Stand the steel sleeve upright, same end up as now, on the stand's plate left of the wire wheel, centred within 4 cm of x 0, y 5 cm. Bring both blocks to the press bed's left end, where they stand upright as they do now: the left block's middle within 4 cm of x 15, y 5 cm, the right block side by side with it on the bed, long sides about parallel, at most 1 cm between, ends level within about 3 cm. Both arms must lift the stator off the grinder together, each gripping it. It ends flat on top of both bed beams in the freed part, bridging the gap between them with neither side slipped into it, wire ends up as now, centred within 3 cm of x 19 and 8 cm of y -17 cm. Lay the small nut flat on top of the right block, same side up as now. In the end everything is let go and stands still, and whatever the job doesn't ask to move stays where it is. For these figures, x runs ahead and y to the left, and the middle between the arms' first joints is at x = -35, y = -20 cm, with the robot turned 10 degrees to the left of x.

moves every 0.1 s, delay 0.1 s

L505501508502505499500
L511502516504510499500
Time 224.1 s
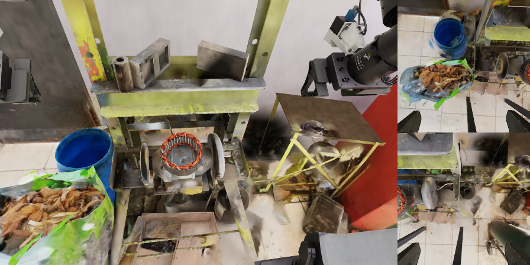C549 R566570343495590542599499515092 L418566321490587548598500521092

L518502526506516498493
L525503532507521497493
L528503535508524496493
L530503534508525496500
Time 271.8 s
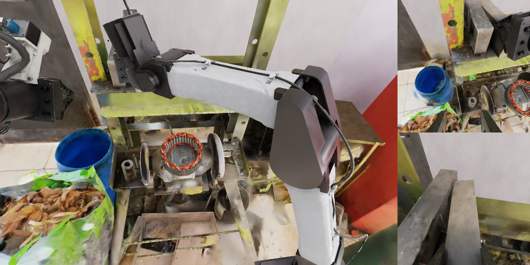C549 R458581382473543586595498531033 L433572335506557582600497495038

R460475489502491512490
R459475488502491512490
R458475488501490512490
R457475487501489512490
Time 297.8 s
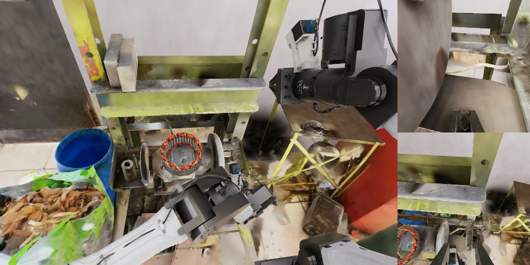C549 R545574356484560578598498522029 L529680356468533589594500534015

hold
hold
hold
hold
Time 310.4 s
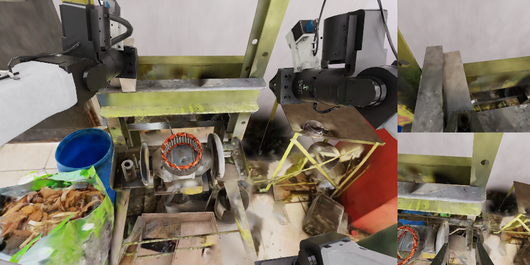C549 R545574356484560578598498522029 L454574376502539592600498499014

hold
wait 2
L500499500500500500514
L500498500500500500514
L500498500500500500511
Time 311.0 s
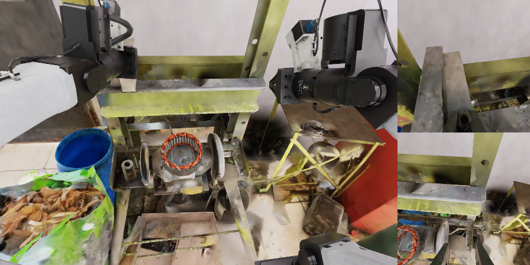C549 R545574356484560578598498522029 L454574377502539592600498499016

L500498500
L499489491
L499481482
L503475471499500500500
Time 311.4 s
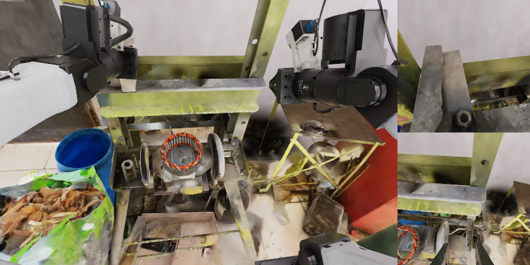C549 R545574356484560578598498522029 L454574376502539592600498499027

L508469466500500500500
R492507499 L518475466499501500505
R484513497501499499500 L528481468498502500505
R479520496 L531488471496502499500
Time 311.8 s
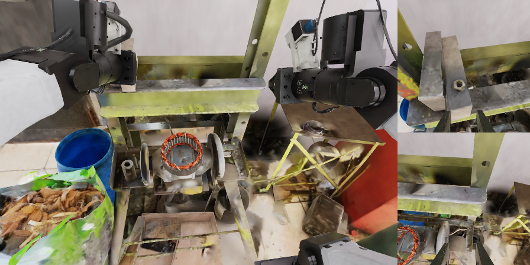C549 R544574356483559579597498523029 L457573365503549587600499497030

R477525494501500498500 L529495473496500499500
R475526494502501498500 L526499475498499498500
R473528493502502498500 L525502474499499498500
R486519496501503498500 L514500481
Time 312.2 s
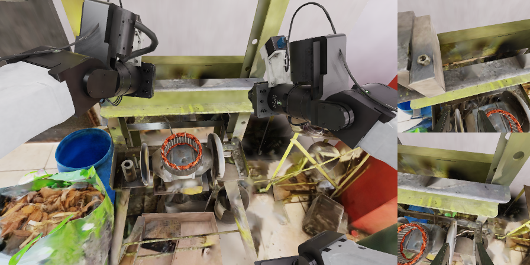C549 R534581354479558579596496529029 L466576358506556582600500493031

R487521497500504498500 L510515482
R481524498501503498500 L509526482501497499500
R473532496501502497500 L513534479502498498500
R485526497499503497500 L507521484502498498500
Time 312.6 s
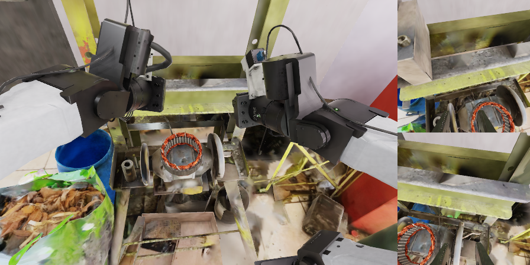C549 R526586353477556580595494531029 L472581353506557582600499493031

R486525497500504497500 L504521487504498498500
R481523498502503498500 L505523489507498497500
R473531495501501497500 L507535484506499498500
R486526496500503496500 L503527486
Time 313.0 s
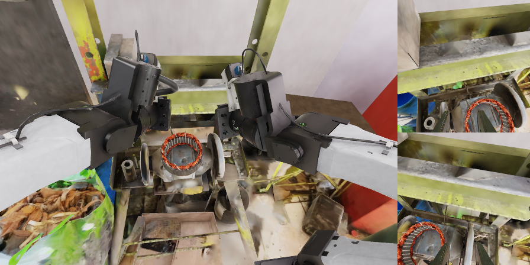C549 R515594351476554581594492533029 L475591349508553585600496493031

R488527497500503497500 L501527488502498500500
R488526499502503498500 L502523492505498498500
R485532498501502497500 L503530491504498499500
R489532497500502496500 L502532490
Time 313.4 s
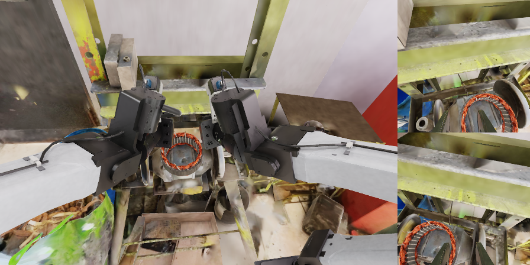C549 R509600350475553581594491534029 L477599348509549587600495493031

R495526498500503497500 L501530493
R500522499500503498500 L500526494
R502520500499503498500 L500521496
R502518500499503498500 L500518496
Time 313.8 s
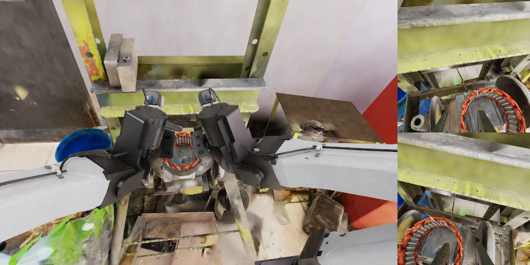C549 R505608350476553582593489534029 L477608346508548587600495494031

R502516499499502498500 L500516496500500500500
R502515499 L500515495
R502515499 L500516495
R502516499 L500516495
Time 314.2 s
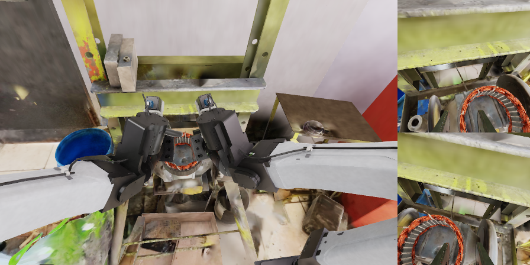C549 R505612350477553582593488534029 L477611347508547588600494494031

R502514499 L500514495
R502511498 L500511495
R502508498 L501507496
R503506498 L501506496
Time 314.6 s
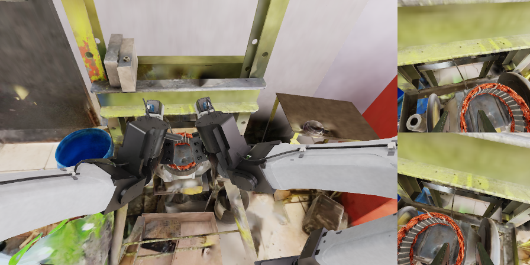C549 R504614350477553581593488534029 L477613346508547588600494494031

R503506498 L501506496
R503506498 L501506496
R503506499 L501505496
R503506499 L501505496
R503506499 L501505496
R503506498 L501505496
R503506498 L501505496
R502505499 L501505496
R502504499 L501505496
R502504499 L501505496
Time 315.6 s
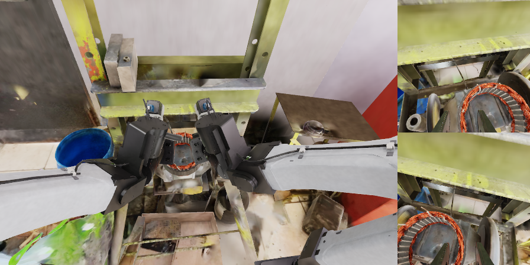C549 R505615350477553581593488534029 L477614346508547588600494494031

R502504499 L500503497
R501504499 L499501498
R501504499
R502503499
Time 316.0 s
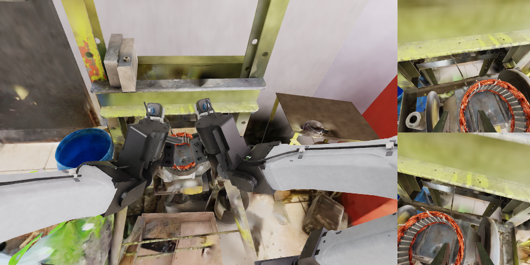C549 R505615350477553581593488534029 L477615345508548587600495494031

R502503499
R502503499
R502503499
R502503499
R502503499
R501503499
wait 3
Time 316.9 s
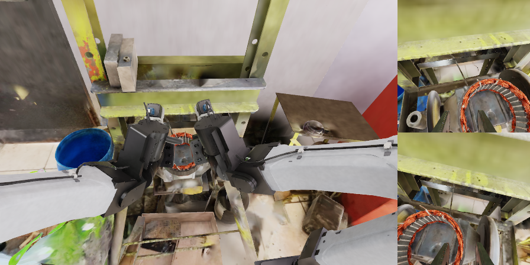C549 R505615350478554582593487533029 L477615345508548587600495494031

hold
R498511504500500501500 L502510504
R496520507499500502500 L503521507499500501500
R498529507 L503533508497500503500
R499528506 L500537505495500504500
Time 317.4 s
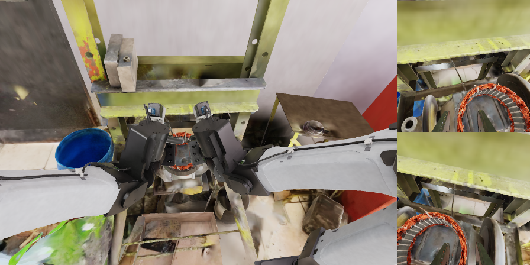C549 R504617351478552582594489533029 L478615347509545589600493494031

R500520505 L499529504497500503500
R501516504 L498524503497500502500
R500514503 L497522502497500502500
R500513502 L497521502497500502500
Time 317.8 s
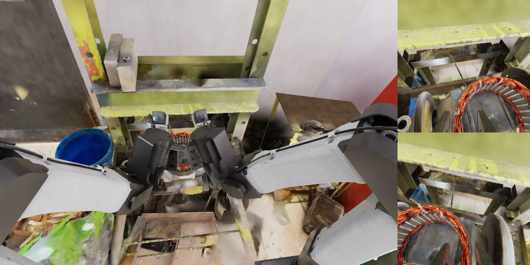C549 R503625352478553582594489532029 L479623348508547588600494494031

R500511502 L497518501498500502500
R501509502 L497517501498500502500
R500509502 L497517500498500502500
R501511501 L497518500497500502500
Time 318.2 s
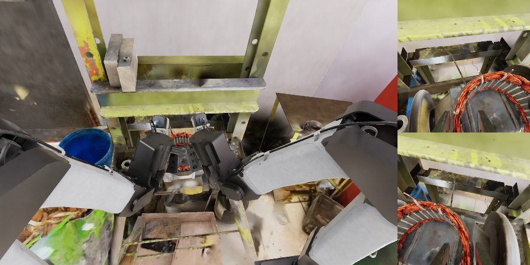C549 R503628353478553582594489532029 L479627349508547588600494494031

R500511501 L497518500497500503500
R501510500 L497514500497500502500
R502509499497499498500 L496511500498500502500
R503509499497499498470 L496510500498500502468
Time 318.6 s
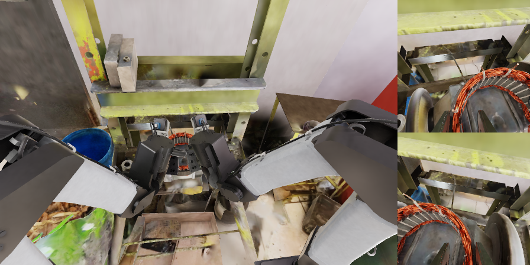C549 R503629354477551583594490532029 L479629349508547588600494494031

R503509499497499498470 L497510500498500502468
R501510497496497497486 L499512498496502503485
R499512496496494495488 L501514498495504504487
R499512496496494495488 L500514498496504504487
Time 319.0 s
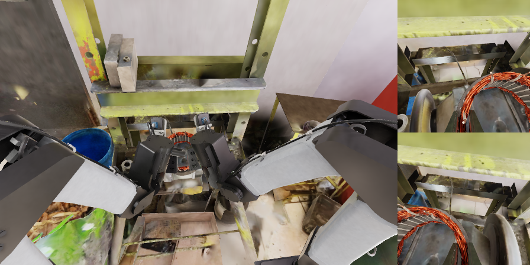C549 R504628354480550584596493527012 L478628349505545589600492498013

R499512496496494495488 L501514498496504505487
R499512496496494494490 L501514498495504505490
R499512496496494494490 L500514498496504505490
R499512496496494495490 L500514498496504505490
R499512496496494495490 L500514498496504505490
R499512496496494494490 L500514498496504505490
R499512496496494494490 L500514498496504505490
R499512496496494495490 L500514498496504505490
R499512496496494495490 L500514498496504505490
R498489503497495498490 L501490505497504504490
R497465510499496501490 L503467511499503503490
R495442516501496506490 L505443517502503501490
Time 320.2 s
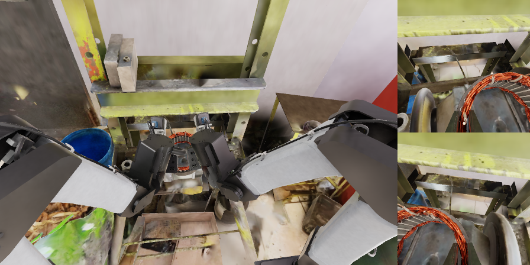C549 R504628353480553582596492528011 L478628349505549587600493498012

R493420525505498511490 L506420525508501498490
R493419527510500511490 L505420529514500497490
R492425527514501512490 L503427530518500496490
R493421522511501512490 L502422525513500497490
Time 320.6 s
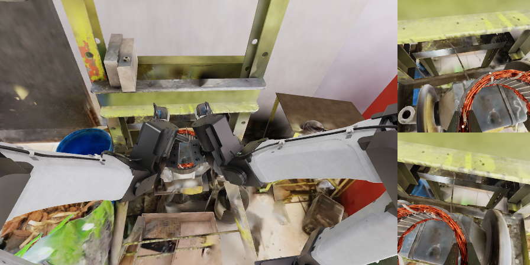C549 R505624353479561576595493532011 L479624348505557582600496497011

R494429519509501511490 L502430521511500497490
R493429520512501512490 L503430523514499495490
R495416522511501513490 L501416524514498495490
R495423519510501512490 L501423521513498495490
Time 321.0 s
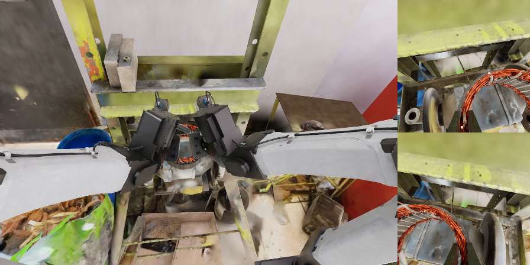C549 R505619354478563575594494532011 L479618349504560580600498496010

R494424520513502513490 L500426522516498494490
R496412518514502512490 L499414520516498494490
R497419516512502512490 L500421518514499494490
R496421518514502513490 L500423520517499494490
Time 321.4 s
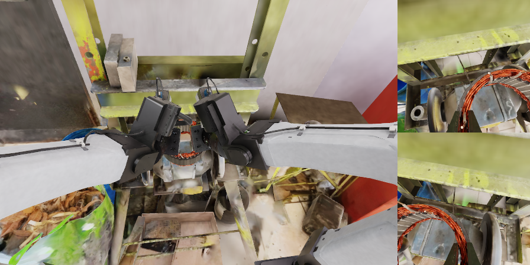C549 R505614354478565573594495533011 L479614349504562579600499496010

R497430518515502512490 L500433520517498494490
R499417514513502512490 L500419516515498493490
R499418514512502512490 L500420516515498493490
R498419516515502512490 L500422517517498493490
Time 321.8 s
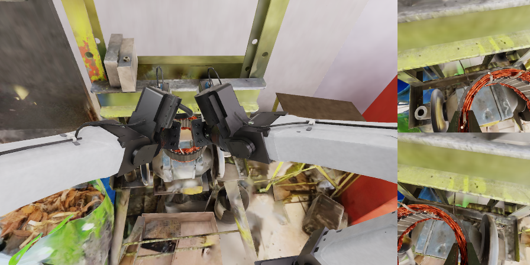C549 R505609354478566572594496533011 L479608349504562578600499496010

R498428516515502512490 L499431518518498493490
R500416512513501512490 L498418513516498493490
R500417511513502512490 L498420513515498493490
R499419513515502513490 L498421514517498494490
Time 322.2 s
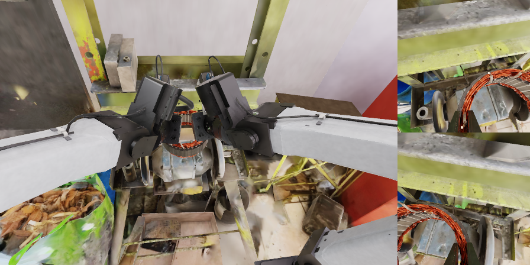C549 R505604354478566572594495533011 L479603350504562578600499496010

R499427514515502513490 L498429515518498494490
R502415510513502512490 L498417511516498493490
R502416510513501512490 L498419510515498493490
R501419512515502513490 L497421512517498493490
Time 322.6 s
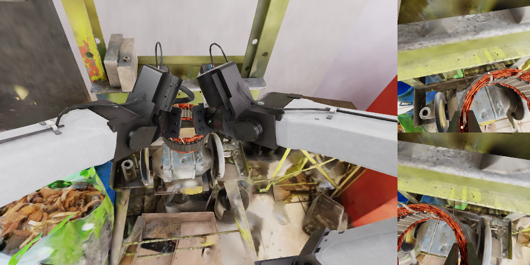C549 R505598354478566572594495533011 L479597350504562578600499496010

R501428511515502513490 L497430512518498494490
R503416508513502512490 L497417508516499493490
R503416508513502512490 L497419508515499493490
R502419509515502513490 L497421510517498494490
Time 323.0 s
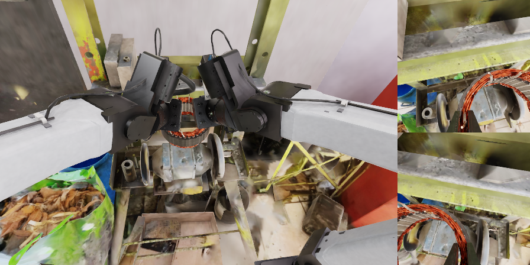C549 R505595355478566572594495533011 L479593350504562578600499496010

R504411508515502513490 L496412508517498494490
R505418506513502512490 L497419506515499493490
R505421508514502512490 L497423508517499493490
R505418509513502511490 L498421509515499494490
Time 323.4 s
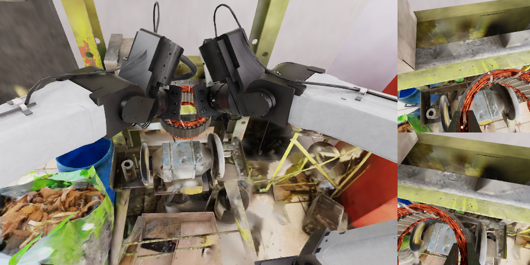C549 R505586355478565573594496533011 L479585350503562579600500496010

R505424507512502511490 L498426508514499494490
R504428509513502512490 L497430510515499494490
R505426511512502510490 L498429511513499495490
R504424520509502509490 L498426521510499496490
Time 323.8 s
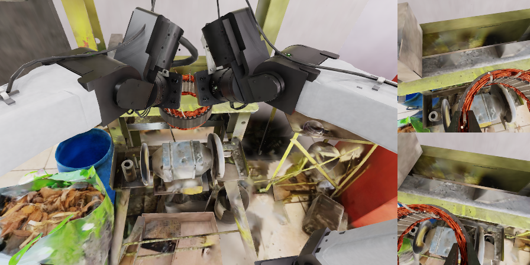C549 R505578355477564573594496533011 L479577351503560580600500496010

R503425522511502509490 L498428522512499495490
R502427530512502508490 L497429531512499496490
R501439535510502507490 L496441535510499496490
R501442545511502508490 L497444545512499495490
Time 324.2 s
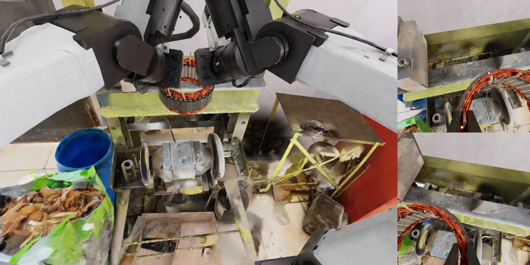C549 R505570360477565573594496533011 L479569355502561579600501496010

R502446539512501508490 L497449540513500494490
R502450538512501509490 L497453539513500494490
R501448541513501510490 L497452542514500494490
R500447539514501510490 L497451540514500494490
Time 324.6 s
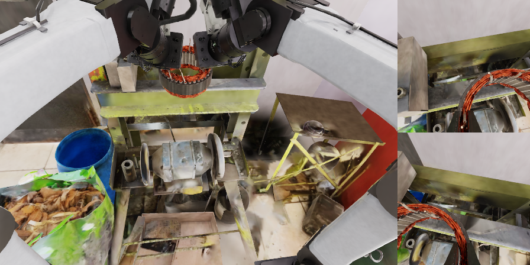C549 R504569374478566572594495533011 L478567369502562578600501497010

R500448541514501510490 L497452541514500494490
R500449542514501509490 L497453542514501494490
R500447536514501509490 L497452536514500494490
R499450534513501509490 L496455533514500494490
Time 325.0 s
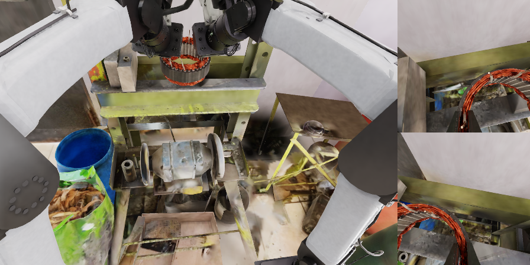C549 R503570385478565573594495533011 L477568381502562579600502496010

R500450530513501509490 L496454530514500494490
R501449529514501509490 L496454529513500494490
R503448522513501509490 L497453523513500494490
R502447519513501509490 L497452519513500494490
